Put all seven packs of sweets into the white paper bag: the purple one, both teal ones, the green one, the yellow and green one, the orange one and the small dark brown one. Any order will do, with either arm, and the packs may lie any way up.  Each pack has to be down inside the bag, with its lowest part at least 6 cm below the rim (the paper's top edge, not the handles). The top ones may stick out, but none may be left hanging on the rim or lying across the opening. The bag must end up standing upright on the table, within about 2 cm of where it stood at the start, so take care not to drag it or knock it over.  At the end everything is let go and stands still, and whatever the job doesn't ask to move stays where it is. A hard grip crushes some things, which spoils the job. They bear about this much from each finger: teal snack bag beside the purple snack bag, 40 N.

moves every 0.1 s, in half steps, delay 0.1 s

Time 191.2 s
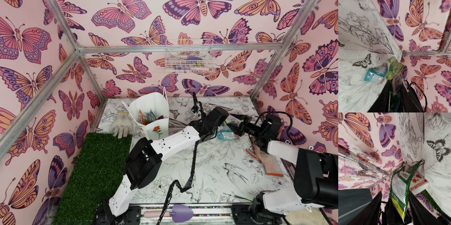C550 R580656366431520570476584452054 L560648367544548576546415528019

R547492441 L482470491504500501500
R549484427497494503500 L462452476504498506500
R542484416497492503500 L442436462504498512500
R518496428493488506500 L445426465508496507500
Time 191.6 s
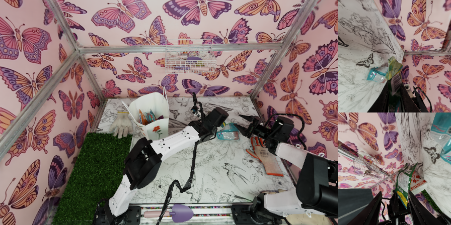C550 R591652362435520573476586455054 L558651365541552574550419530019

R488508428485490500509 L445392465513496501500
R471508428478496496509 L444382462515494500500
R467500422475500488505 L437386453514494503500
R474506436476502490500 L451406461513496501500
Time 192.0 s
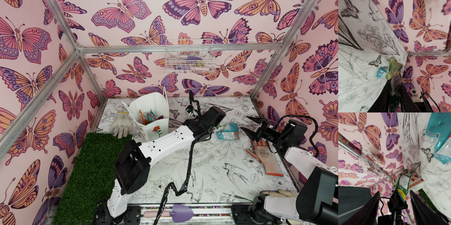C550 R595648354437522575480588457062 L549644361536556575555423531019

R481516439471506491509 L447412461512496503500
R485518440470510490509 L446416457510496506500
R486506434470514484505 L437414449509496510500
R486500445477510488500 L448418458511496504500
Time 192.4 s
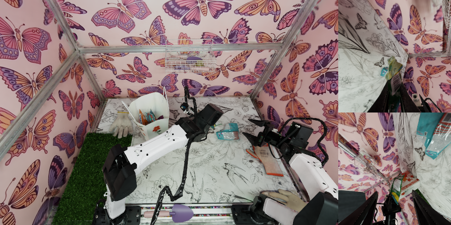C550 R594646347444533576485587452071 L542636356532557575559426531019

R486502445475510488508 L445412459511496504500
R486510443473510487508 L442412457513494505500
R486508434470512484500 L433410452512494509500
R484506444475510488500 L447414461512496503500
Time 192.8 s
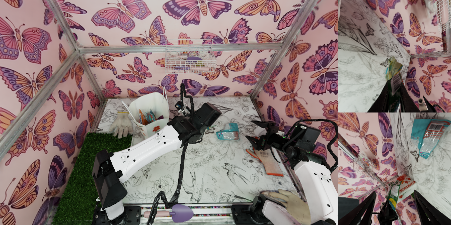C550 R594642341454542578491586449078 L534629350527559576564430532019

R484506442475510488500 L442406462512496503500
R486512438473512487500 L439400463514494503500
R489506431473514483500 L431394457513494505500
R489506442475512486500 L443406464514494503500
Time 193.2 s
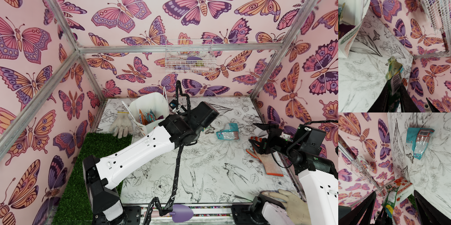C550 R593639334464550579496584445078 L526623345523561576568435533019

R491506441475512486500 L437408464514494503500
R494512439472516484500 L431412464512494507500
R493508431471518482500 L423408461512494509500
R496508440475516488500 L435416468513496505500
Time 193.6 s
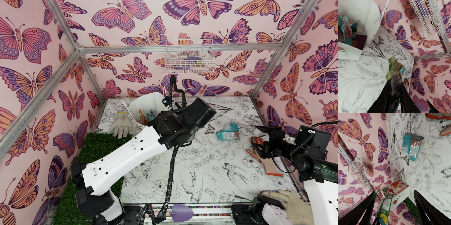C550 R592635328475557578503581441078 L519614340518562576571438533019

R501508438475518488500 L431416468512496507500
R504512437474520485500 L424418470511494511500
R500508431471522482500 L418414469512494513500
R505510439475520486500 L432430475512494509500
